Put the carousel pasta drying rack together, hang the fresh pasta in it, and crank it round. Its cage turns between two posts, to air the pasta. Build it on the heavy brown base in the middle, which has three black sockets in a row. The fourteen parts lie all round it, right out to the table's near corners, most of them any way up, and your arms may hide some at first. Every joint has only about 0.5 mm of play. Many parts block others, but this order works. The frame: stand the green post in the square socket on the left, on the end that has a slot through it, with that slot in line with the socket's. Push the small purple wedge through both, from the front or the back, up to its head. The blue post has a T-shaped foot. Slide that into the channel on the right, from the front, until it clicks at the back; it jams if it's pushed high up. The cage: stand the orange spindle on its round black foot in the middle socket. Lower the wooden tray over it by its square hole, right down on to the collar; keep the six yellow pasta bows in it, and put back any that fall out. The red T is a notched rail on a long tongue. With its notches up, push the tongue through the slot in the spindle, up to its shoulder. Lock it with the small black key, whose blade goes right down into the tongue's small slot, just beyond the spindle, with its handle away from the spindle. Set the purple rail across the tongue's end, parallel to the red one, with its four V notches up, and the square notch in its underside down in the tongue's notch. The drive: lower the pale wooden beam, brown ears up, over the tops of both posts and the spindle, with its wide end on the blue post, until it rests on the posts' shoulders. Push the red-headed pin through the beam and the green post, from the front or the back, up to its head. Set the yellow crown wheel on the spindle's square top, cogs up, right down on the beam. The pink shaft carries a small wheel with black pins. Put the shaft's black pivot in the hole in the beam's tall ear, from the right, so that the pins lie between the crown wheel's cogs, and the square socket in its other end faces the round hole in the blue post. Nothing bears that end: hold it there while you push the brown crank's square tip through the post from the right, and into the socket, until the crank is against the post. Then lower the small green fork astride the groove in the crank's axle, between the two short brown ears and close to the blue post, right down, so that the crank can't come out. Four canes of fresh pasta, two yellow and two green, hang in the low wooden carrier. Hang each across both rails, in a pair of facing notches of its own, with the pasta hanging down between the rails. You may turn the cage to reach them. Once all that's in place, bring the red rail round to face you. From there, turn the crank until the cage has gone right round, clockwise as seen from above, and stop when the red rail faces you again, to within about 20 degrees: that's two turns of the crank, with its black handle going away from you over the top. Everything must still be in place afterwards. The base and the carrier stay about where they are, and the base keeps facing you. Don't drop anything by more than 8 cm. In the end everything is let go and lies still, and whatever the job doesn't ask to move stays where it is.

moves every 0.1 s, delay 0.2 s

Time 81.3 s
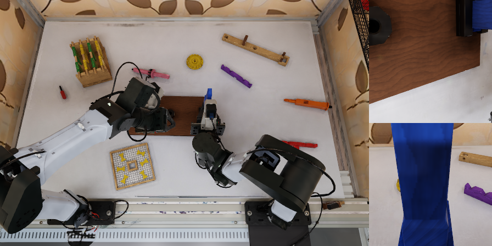C571 R519685332502515599600501498020 L490687314556582511583445491042

R503491505503503504490
R503491505503503504490
R503491505503503504490
R503491505503503504490
R503491505503503503490
R503491505503503503490
R503491505503503503490
R503491505503503504490
R503491505503503504490
R503491505503503504490
R503491505503503503490
R503491505503503503490
R503491505503503503490
R503491505503503504490
R503491505503503504514
R503491505503503504511
R503491504503503503510
R498494498502500502500
R498497496
R498497496
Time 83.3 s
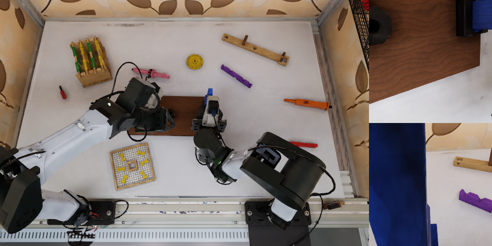C571 R521684334505514599600503494031 L490687314556582511583445491042

R498498496
R498500497
R496504484498497498500
R494507472497496496500
R498505462496497497500
